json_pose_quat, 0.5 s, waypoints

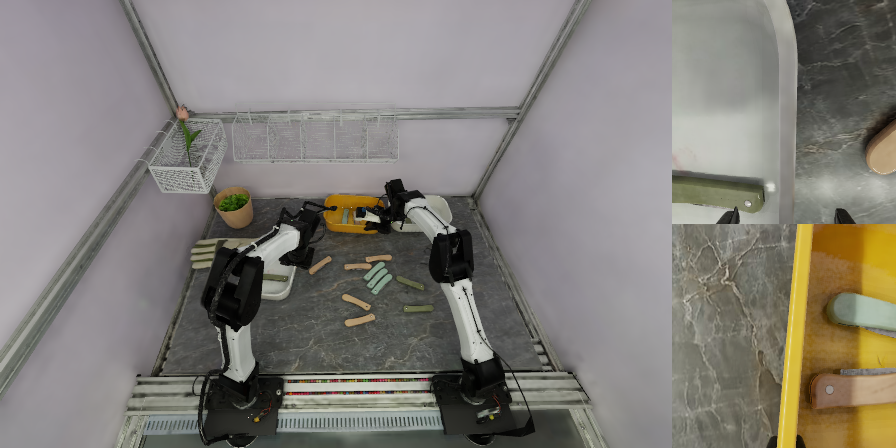R 536 -65 54, 16 60 -79, 98 0 20, 6. L 369 195 74, 22 17 -96, -15 -97 -20, 45. Camera -124 70 875, 64 -1 -77, -2 -100 1
{"right": {"position": [0.536, -0.065, 0.054], "rotation": [0.154, -0.647, -0.689, -0.288], "gripper": 0.006}, "left": {"position": [0.369, 0.195, 0.074], "rotation": [0.095, -0.987, 0.085, -0.102], "gripper": 0.045}}

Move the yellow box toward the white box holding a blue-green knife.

{"right": {"position": [0.535, -0.066, 0.051], "rotation": [0.157, -0.651, -0.687, -0.282], "gripper": 0.000}, "left": {"position": [0.367, 0.199, 0.056], "rotation": [0.099, -0.987, 0.091, -0.085], "gripper": 0.046}}
